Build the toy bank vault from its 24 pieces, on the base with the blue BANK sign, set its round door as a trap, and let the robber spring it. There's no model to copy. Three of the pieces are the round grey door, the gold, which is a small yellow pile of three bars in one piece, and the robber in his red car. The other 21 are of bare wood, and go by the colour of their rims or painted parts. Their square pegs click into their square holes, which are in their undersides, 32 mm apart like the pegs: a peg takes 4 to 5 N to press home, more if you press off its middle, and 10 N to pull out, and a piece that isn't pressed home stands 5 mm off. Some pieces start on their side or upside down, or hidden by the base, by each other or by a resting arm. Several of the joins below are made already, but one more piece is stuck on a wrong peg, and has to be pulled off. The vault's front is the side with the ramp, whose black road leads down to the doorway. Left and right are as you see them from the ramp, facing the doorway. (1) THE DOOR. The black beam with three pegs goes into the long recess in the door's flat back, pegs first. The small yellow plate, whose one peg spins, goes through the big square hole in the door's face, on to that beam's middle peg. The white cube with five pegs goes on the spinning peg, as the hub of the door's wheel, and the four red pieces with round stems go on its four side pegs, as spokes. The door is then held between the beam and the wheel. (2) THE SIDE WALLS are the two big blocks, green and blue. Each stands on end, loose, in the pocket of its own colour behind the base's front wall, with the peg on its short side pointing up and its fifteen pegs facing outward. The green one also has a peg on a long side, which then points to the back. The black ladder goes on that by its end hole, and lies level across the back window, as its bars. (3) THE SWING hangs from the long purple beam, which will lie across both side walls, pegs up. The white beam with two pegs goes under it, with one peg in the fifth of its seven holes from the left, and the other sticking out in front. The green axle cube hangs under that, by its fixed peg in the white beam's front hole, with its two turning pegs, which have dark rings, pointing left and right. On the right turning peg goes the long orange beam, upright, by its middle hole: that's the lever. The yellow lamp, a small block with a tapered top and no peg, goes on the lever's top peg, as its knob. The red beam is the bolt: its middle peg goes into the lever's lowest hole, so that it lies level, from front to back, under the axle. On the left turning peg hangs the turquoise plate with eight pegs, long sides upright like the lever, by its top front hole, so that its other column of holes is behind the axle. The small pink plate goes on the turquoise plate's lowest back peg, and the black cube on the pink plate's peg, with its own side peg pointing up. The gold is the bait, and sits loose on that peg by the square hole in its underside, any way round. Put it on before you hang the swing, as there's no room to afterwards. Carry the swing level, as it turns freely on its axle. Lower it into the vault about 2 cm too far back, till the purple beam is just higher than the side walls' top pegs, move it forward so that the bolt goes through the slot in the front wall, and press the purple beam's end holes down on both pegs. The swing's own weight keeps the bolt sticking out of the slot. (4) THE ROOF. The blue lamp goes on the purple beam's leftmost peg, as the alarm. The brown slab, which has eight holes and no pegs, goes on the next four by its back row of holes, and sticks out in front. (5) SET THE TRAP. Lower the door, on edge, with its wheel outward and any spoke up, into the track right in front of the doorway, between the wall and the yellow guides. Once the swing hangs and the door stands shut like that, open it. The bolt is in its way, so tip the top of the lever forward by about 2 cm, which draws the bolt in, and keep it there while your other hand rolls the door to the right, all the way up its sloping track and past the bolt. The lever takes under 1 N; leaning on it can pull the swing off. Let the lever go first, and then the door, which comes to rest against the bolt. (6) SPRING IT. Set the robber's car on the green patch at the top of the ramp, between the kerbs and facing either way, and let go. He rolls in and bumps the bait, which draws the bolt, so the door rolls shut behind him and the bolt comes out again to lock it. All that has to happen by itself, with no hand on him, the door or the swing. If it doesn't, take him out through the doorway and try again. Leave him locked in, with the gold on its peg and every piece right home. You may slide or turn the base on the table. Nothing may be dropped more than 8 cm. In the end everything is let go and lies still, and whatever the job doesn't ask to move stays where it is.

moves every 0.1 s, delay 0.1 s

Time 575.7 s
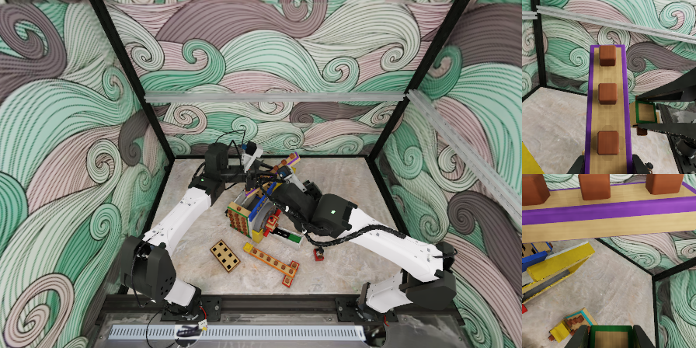C550 R537635351513541590581443514033 L512631359599510510512481403031

R520510504498501517490
R519509504499501518490
R518510504499501518490
R517510504500501518490
R515511506500501518490
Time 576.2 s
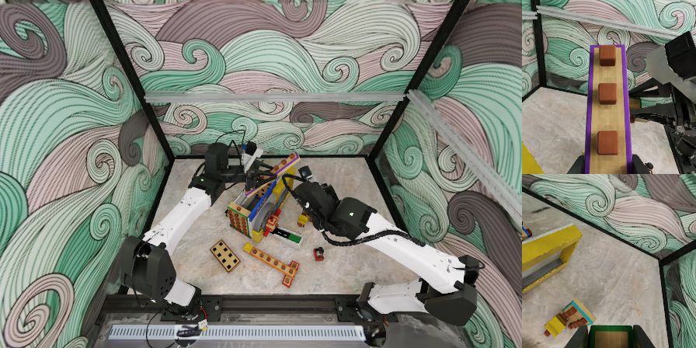C550 R549642353514546588587453511033 L512631359599510510512481403031

R513512507501501517490
R511513509501500517490
R509514510501500517490
R508513512501500516490
R506512513502499516490
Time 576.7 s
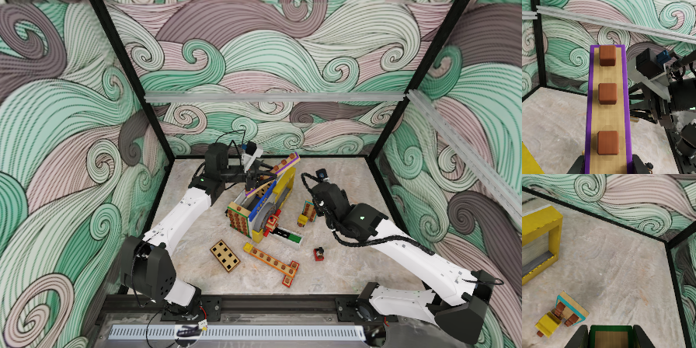C550 R560652356515550585593463505033 L512631359599510510512481403031

R505512514502499515490
R505512515503498514490
R504511517503498513490
R504511518503498513490
R503509519504497512490
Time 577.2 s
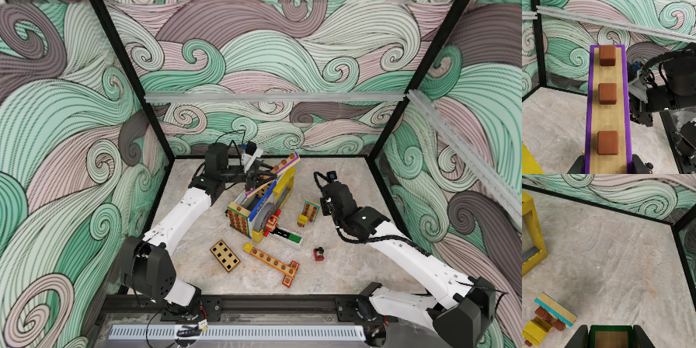C550 R570664361516555582596473500033 L512631359599510510512481403031

R503509520504497512490
R503510521504496511490
R504511522504496510490
R504513522503496509490
R504513523503496509490
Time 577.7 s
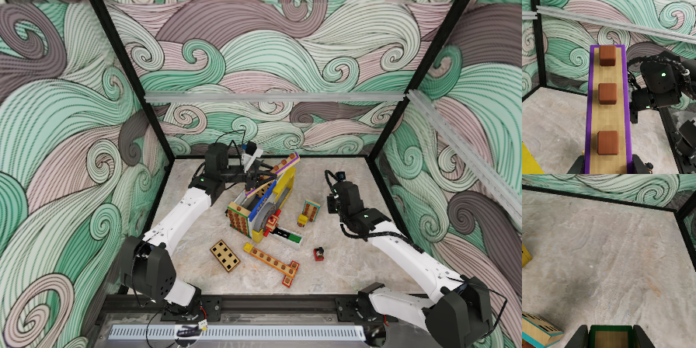C550 R577672366515557580598480496033 L512631359599510510512481403031

R504512523504496509490
R506511522505496509490
R507511521505496508490
R508509521505495508490
R508509520506495508490
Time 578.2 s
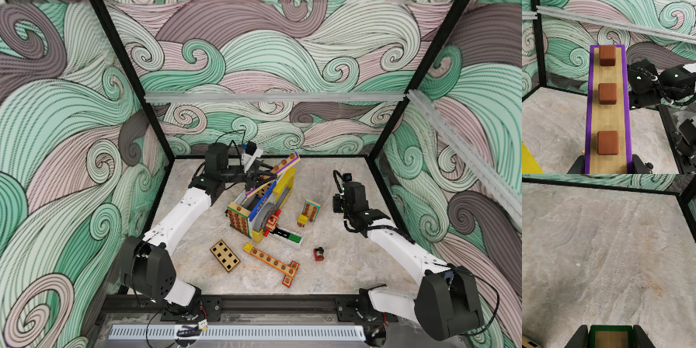C550 R586682371515561578599486492033 L512631359599510510512481403031

R509510519506495508490
R509510517506495507490
R510509517506495507490
R510508515507495506490
R509507514508495506490
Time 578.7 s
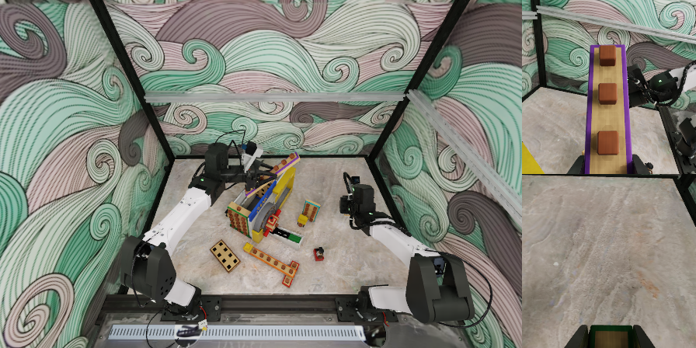C550 R595691374514562577599491489033 L512631359599510510512481403031

R501501512508494505490
R499498512508494505490
R498497513508494504490
R498497511507495504490
R496500510506495503490
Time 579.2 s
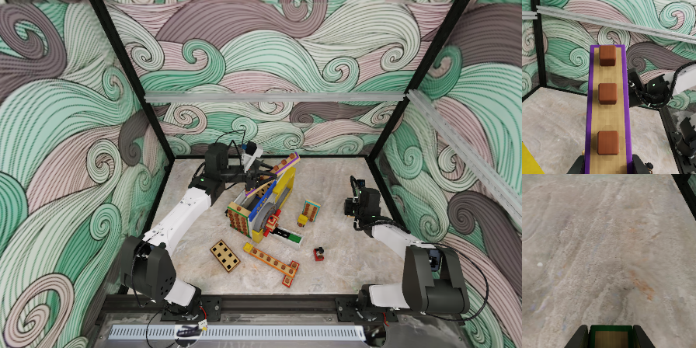C550 R601697375513561578599495488033 L512631359599510510512481403031

R493500509506495503490
R493498509506495503490
R493498509506495503490
R493496509506495502490
R492497509506495502490
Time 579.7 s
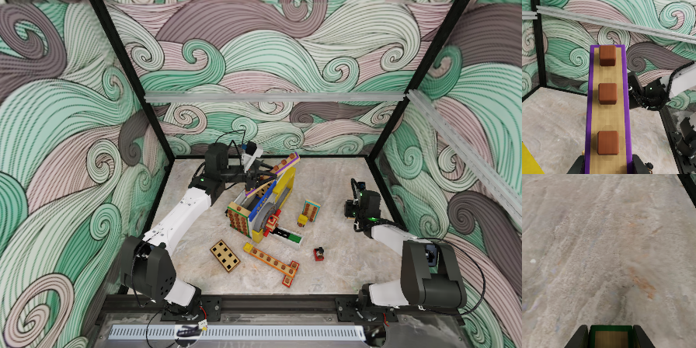C550 R602700375512561578599496489033 L512631359599510510512481403031

R492498508505496502490
R492499508505496502490
R492499508505496502490
R492496508505496502490
R492494508505496502490
